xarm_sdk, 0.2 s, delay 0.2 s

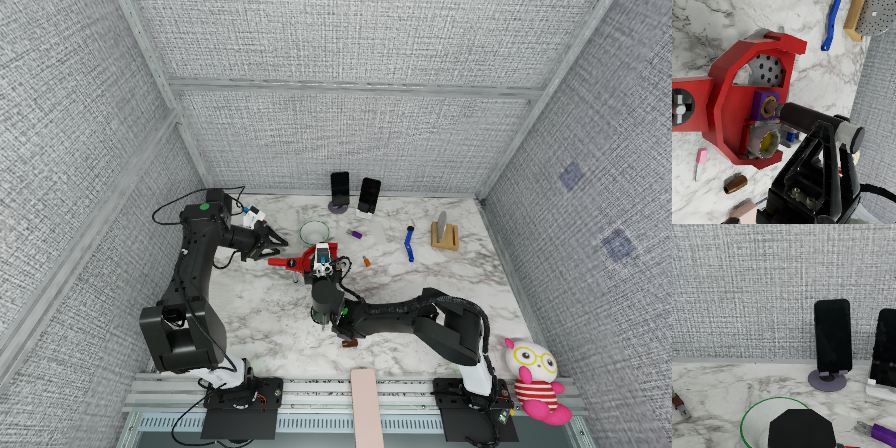R 328 106 209, 100 6 1, 6 -100 -2, 22. L 312 219 247, 19 -74 -64, 17 -62 77, 33. Camera -100 82 882, 62 -2 -79, 0 -100 2
right.set_servo_cartesian([327.7, 105.9, 208.7, -60.8, -89.0, -115.6])
right.set_gripper_position(188)
left.set_servo_cartesian([312.4, 218.7, 246.9, 129.8, 0.2, 14.8])
left.set_gripper_position(284)

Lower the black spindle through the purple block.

right.set_servo_cartesian([327.8, 106.1, 195.1, -69.0, -88.4, -107.9])
right.set_gripper_position(0)
left.set_servo_cartesian([312.4, 218.5, 247.0, 129.7, 0.2, 14.8])
left.set_gripper_position(276)
